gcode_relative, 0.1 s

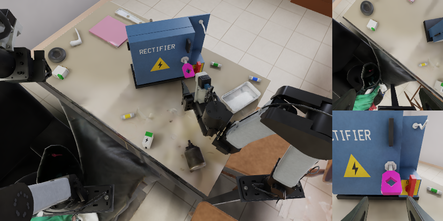R 339 -70 135, 98 20 -2, 20 -98 -1, 56. L 266 359 304, 46 2 -89, 2 -100 -1, 92. Camera -60 53 693, 46 -5 -88, -6 -100 2

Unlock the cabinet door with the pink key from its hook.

T1 G91 G1 X-0.1 Y0.0 Z0.4 A0.1 B0.0 C0.1 S55.8
